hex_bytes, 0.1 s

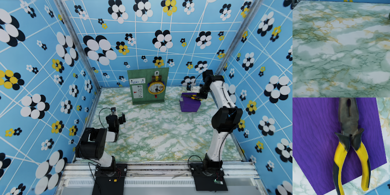R 396 706 595, 2 96 29, 35 -28 90, 30. L -252 817 501, -16 39 91, 99 2 16, 93. Camera 893, -1 77 64, 100 2 0

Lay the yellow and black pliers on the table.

80A82980D8147DD7C9AD0800800800800800800000
